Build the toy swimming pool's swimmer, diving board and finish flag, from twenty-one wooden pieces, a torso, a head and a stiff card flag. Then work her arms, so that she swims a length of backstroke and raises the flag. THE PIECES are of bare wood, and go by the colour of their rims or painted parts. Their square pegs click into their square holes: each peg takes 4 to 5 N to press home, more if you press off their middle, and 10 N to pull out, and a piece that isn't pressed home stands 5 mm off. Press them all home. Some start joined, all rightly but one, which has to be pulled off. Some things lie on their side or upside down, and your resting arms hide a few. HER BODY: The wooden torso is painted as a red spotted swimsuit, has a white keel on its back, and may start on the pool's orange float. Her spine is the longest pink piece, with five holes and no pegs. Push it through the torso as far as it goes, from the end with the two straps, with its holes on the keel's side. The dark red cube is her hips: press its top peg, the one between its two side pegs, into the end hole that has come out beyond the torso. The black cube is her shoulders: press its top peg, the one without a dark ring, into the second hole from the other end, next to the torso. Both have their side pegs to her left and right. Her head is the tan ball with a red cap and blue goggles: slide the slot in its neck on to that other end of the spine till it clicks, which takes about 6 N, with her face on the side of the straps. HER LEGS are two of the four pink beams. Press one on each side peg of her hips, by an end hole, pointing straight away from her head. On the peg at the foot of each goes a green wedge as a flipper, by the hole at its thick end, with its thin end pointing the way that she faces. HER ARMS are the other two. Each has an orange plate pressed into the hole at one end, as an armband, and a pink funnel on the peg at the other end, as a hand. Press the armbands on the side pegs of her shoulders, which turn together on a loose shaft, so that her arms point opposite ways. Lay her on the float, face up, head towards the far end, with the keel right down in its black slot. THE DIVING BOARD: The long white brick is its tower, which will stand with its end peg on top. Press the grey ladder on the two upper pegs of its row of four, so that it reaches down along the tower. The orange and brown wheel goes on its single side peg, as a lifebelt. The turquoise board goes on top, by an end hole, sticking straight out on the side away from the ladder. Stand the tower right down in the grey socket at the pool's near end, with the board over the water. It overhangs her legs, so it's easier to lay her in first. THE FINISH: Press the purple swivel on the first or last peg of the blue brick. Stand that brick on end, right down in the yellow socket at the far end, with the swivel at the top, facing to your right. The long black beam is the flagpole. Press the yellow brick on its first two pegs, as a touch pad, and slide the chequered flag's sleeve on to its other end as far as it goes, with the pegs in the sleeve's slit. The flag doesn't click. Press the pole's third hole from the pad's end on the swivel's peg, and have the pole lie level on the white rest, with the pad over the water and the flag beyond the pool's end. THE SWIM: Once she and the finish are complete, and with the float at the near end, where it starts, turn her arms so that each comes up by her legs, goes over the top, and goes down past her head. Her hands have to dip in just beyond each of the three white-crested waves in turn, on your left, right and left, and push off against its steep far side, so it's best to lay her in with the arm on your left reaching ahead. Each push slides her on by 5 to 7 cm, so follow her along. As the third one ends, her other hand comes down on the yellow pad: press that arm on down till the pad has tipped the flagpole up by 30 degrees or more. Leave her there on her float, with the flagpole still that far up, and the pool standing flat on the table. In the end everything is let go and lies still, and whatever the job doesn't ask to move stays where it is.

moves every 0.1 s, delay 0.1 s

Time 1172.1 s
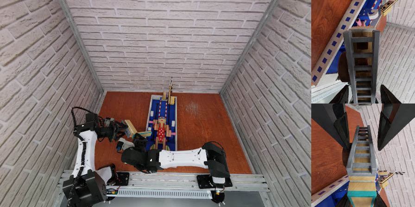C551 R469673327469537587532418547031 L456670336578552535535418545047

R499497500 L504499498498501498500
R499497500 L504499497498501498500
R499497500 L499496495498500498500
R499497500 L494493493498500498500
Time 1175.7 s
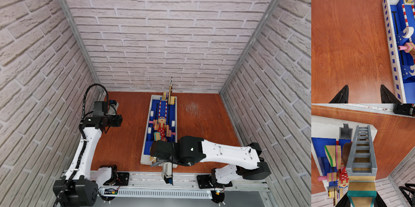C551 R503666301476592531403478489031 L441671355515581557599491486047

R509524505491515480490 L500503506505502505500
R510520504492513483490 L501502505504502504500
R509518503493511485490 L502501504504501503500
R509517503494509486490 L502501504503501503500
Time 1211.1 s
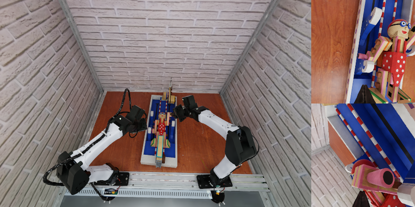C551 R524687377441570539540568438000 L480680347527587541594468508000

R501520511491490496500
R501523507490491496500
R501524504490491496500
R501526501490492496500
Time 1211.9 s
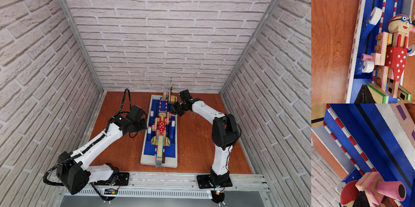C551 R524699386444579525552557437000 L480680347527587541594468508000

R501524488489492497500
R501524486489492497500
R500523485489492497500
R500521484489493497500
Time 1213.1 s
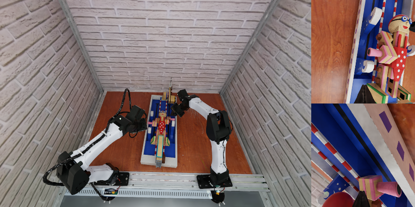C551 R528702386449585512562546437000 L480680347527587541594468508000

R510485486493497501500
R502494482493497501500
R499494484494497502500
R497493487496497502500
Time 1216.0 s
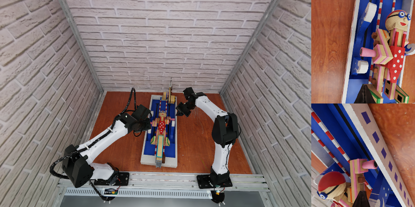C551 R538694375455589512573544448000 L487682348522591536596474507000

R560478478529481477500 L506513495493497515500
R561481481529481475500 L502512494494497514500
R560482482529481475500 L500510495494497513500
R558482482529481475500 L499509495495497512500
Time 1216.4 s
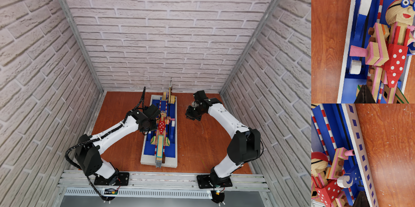C551 R555685365469590530589539475000 L492685347512594531598485509000

R556481483529481475500 L498508495496498512500
R549482487526483477500 L497508494496498511500
R543485490523484479500 L496508495496498510500
R534489495518487482500 L495507495496498509500
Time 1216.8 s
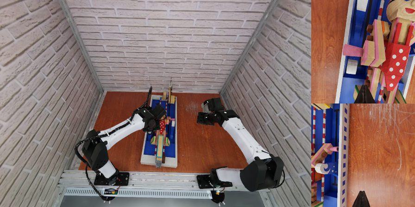C551 R570678356480584550597523499000 L495686347505596529599491510000

R528493496514489485500 L495506495497499509500
R522496498511492488500 L495506495497499509500
R518497499509493490500 L495505495497499508500
R514498500507495492500 L494505495497499508500
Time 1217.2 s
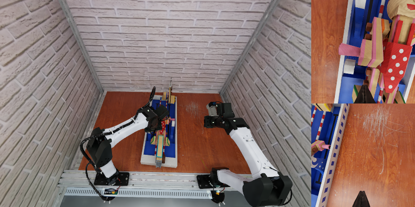C551 R577675353485580558599511511000 L496687347502596527599495511000

R512499501507496494500 L493505495498499507500
R510500502505497495500 L493505495498500507500
R509501502505498496500 L493505495498500507500
R507500503504498497500 L493505496498499507500
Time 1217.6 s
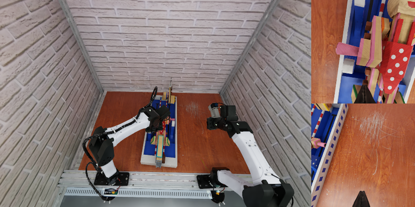C551 R580674352487578561599505515000 L497688347500597526599497511000

R506501503504499498500 L493505496498499507500
R504501503503499499500 L493504496498499506500
R502503504 L492503496498500506500
R501503504 L492503495498500506500
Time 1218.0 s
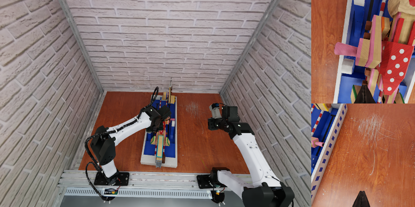C551 R581673352488577562599502516000 L497688347499597526599498512000

R501503504 L492503495498500506500
R501503504 L492504495498500506500
R501503504 L492504496499500505500
R501503504 L492504496499500505500
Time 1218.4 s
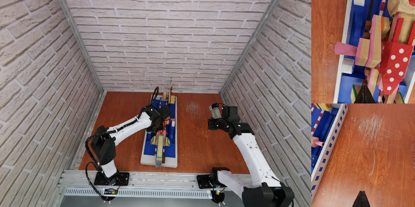C551 R581673352488577563599502517000 L497688347498597525599499511000

R501502504 L492504496499500505500
R500501503 L492504496499500505500
R500500502 L492504496499500505500
L492504496499500505500
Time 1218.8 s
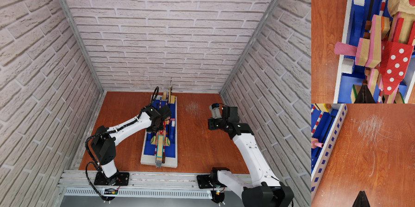C551 R582674353488576563599502516000 L497688347498597526599499511000

L492504496498500505500
L493504496498500504500
L495504497498500503500
L496503498
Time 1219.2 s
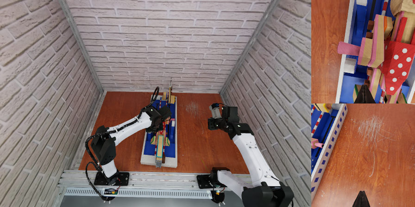C551 R582674353488576564599502516000 L496688347496597525599501511000

L497503498
L497503498
L497503498
L498503498
L497503498
L498503498
L498503498
L498503499
L498503499
L498503498
L497514502
L496525505
L494537508499500503500
L496541512
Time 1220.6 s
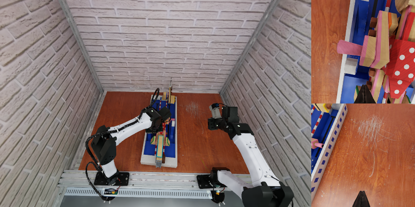C551 R582674353488576564599502516000 L495694346494597523599504511000

L499523517
L501504519
L503484520503501496500
L504472521502502493500
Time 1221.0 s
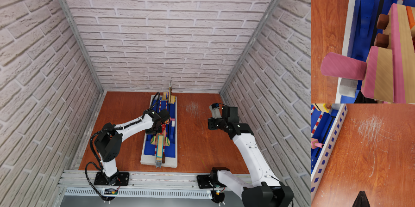C551 R582674353488576564599502516000 L494699350493597524599505512000

L503470521501503493500
L502473520499504493500
L503478520498505493500
L504483520496505493500
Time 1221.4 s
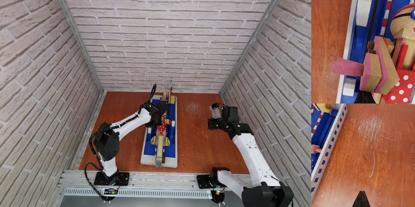C551 R582674353488576564599502516000 L495689358500596528599497511000

L504489524496506493500
L505492527496506492500
L506496533496506492500
L507498538497506492500
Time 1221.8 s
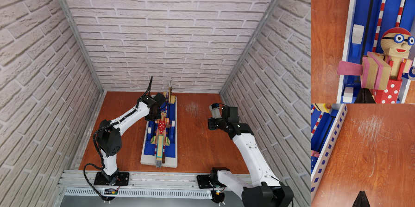C551 R582674353488576564599502516000 L496685368506596526599491509000

L507499532498505493500
L507501530498505493500
L507502530498506492500
L508503536498506491500
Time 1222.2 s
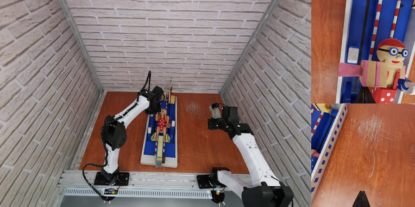C551 R582674353488576564599502516000 L498685379512596525599486507000

L507505538498506490500
L507508537498506490500
L508510535499506490500
L508512531499506490500
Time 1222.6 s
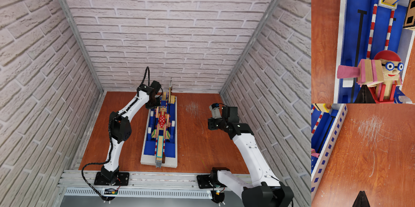C551 R582674353488576564599502516000 L499688392519595524598479505000

L508513528499506490500
L507515524499506490500
L507516521499506490500
L507516517499506490500
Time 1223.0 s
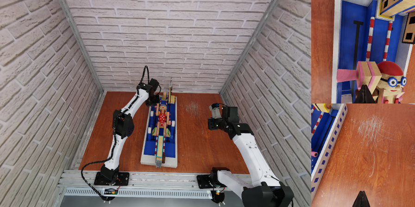C551 R582674353488576564599502516000 L499693399525594522596473503000

L509515516500506489500
L509515514501506488500
L509517513501505488500
L508519510501505488500
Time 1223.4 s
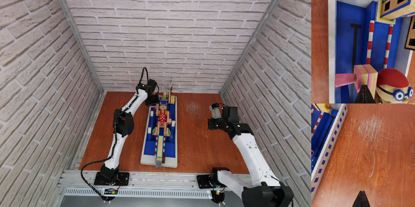C551 R582674353488576564599502516000 L500697403532593520594467501000

L508518508501505488500
L508517506501506488500
L509512506502506487500
L509509505504506487500
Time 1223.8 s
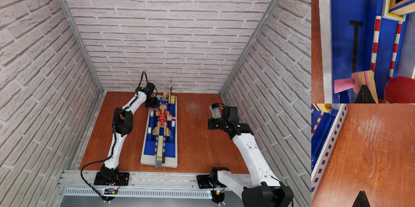C551 R582674353488576564599502516000 L500706403538591516592461500000

L508508504504505487500
L507503503504505487500
L508493505506505486500
L508484508507504487500
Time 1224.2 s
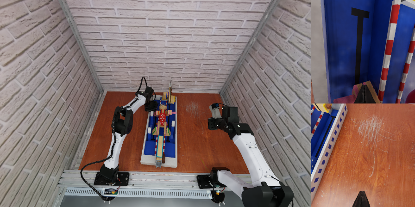C551 R582674353488576564599502516000 L500715401544589512590456500000

L508479507507504489500
L503466507507503491500
L497457506507503492500
L489446504506503493500
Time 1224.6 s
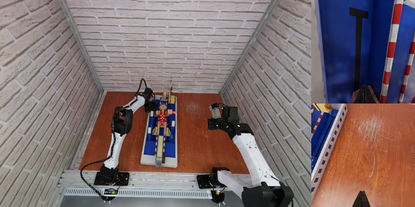C551 R582674353488576564599502516000 L500715402547587513588452499000

L484436503506503493500
L489444503506503494500
L496456500505503494500
L502471497504504495500
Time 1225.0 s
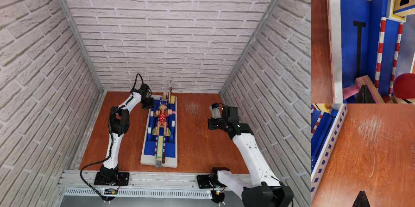C551 R582674353488576564599502516000 L495704404548586516587451498000

L504479497502504495500
L505480499503504495500
L505479500504503494500
L506480501504503494500
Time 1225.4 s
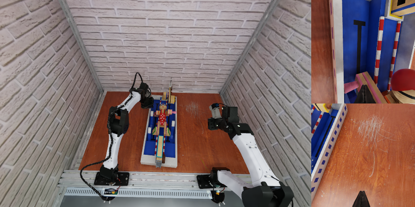C551 R582674353488576564599502516000 L494703403548587515588452498000

L506480501504503494500
L506480501504503494500
L505480501504503494500
L506480501504503494500
L505481501504503495500
L504481501504502496500
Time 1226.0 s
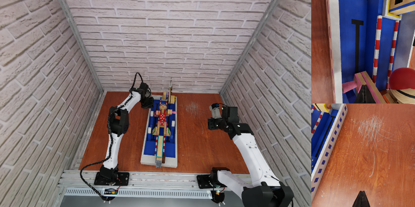C551 R582674353488576564599502516000 L495703402549586514587450498000

L504481502504502496500
L504482502504502496500
L504482502504502496500
L504482502504502496500
L504482502504502496500
L504482502504502496500
L503482502504502497500
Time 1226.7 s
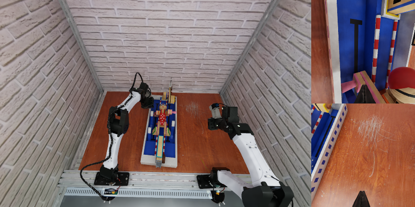C551 R582674353488576564599502516000 L496702402551585514586449497000

L502485502504501497500
L501491502503500498500
L500497501
L499502501
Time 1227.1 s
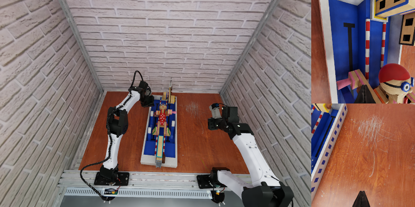C551 R582674353488576564599502516000 L496697403553583517585447494000

L499505500
L499505500
R487502502501494494500 L488501491502500503500
R474504505502487489500 L477495481505499506500
R459505507503479483500 L460487468510499511500
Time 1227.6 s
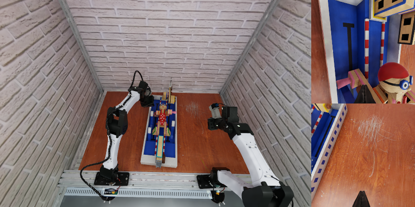C551 R578674353487577563598500521000 L495697399552584516585448494000

R452506510505475478500 L449479465516498514500
R451505512506474475500 L442476465519498516500
R452502514508473474500 L440479466520498517500
R453498516510473474500 L440484467519498519500
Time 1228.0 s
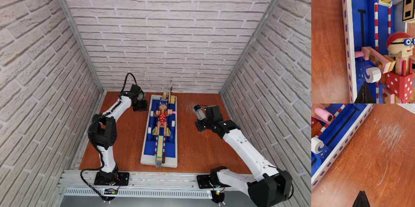C551 R560680354483580557584482551000 L479687384542586529591459487000

R452492518512473474500 L440488465518498520500
R451489518513472475500 L441488465517498520500
R451490518512472475500 L442488465516498519500
R458491516511475478500 L448490470514498518500
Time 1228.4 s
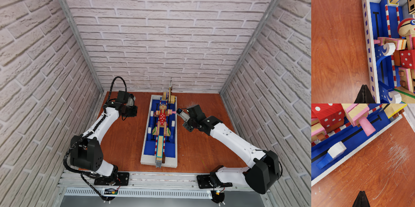C551 R544682358484581556557461572000 L461679370529584546596476483000

R463492515510478480500 L454494475511499516500
R471492512508483484500 L463500480508499514500
R475491510508485486500 L469504483504499512500
R480490508507488489500 L475508486502499510500
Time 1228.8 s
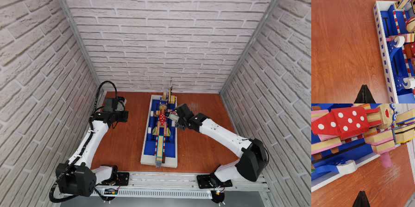C551 R533683361486581557533450580000 L449672362520579559598490481000

R483491507506490491500 L479508489501499509500
R486491506505492493500 L482511490499499507500
R488492506504494494500 L485511491498499506500
R490492504504495495500 L487512494498498505500
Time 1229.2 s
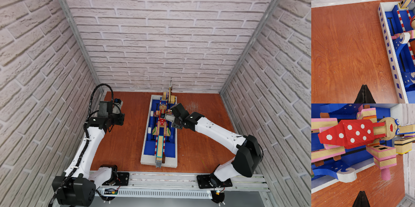C551 R529683362486581557522446581000 L445670359516577562598496480000

R491492504504496496500 L489513495497498505500
R492493503503497496500 L490513496497498504500
R492493503503497497500 L490513496497498504500
R494492503503498497500 L491513497497498503500
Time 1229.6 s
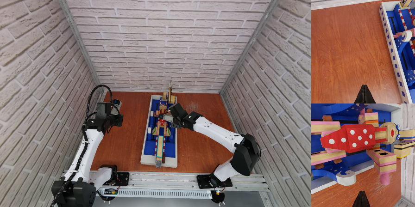C551 R527683363486581558518445581000 L443670357515576563598498480000

R496493502503499498500 L493513498497498503500
R496492502503499498500 L494514500496498502500
R497493502503499498500 L494514500496497502500
R497493502 L494514500496497502500
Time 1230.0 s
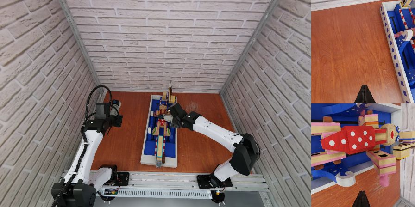C551 R527683363486580558517444581000 L443670357514576564598499479000

R496493502 L494514501496497502500
R496493502 L494514500496497502500
R496493502 L494514500496497502500
R497493502 L494514501496497502500
R497493502 L494514501496498502500
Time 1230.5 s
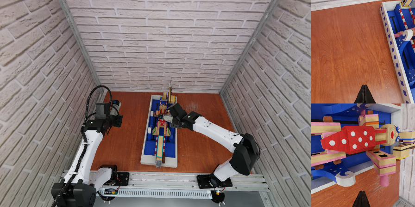C551 R527683363486580558516444581000 L443670357514576564598499479000

R497494502 L494514501496498502500
R498494502 L495514501496497502500
R497494502 L494514501496497502500
R497495502 L495514501496497502500
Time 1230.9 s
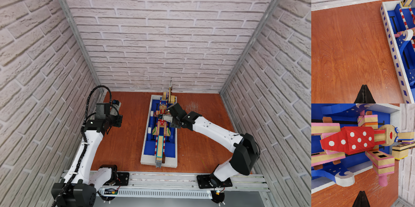C551 R527683363487580559516443581000 L443670357514576564598499479000

R497495501 L495514501496497502500
R498496501 L495514500496497502500
R498496501 L495514501496497501500
R498496501 L495514501496497501500
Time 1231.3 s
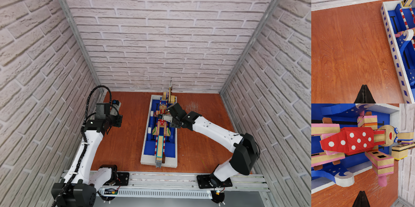C551 R527683363487580559516443581000 L442670357514576564598499480000

R498496501 L496514501496498501500
R498496501 L495514501496498501500
R498496501 L495514501496497502500
R499497501 L495514501496497502500
L495514501496497502500
L495514501496497501500
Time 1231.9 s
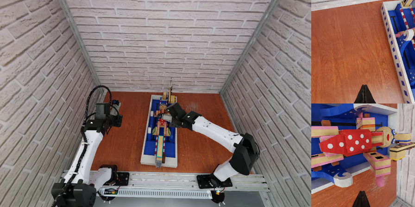C551 R526682363487579560516442580000 L442670357514576564598499480000

L495514501496498501500
R499510507 L496514500496498501500
R497519514 L495514501496498502500
R496528521 L495514501496497502500
R495531525 L495514501496497502500
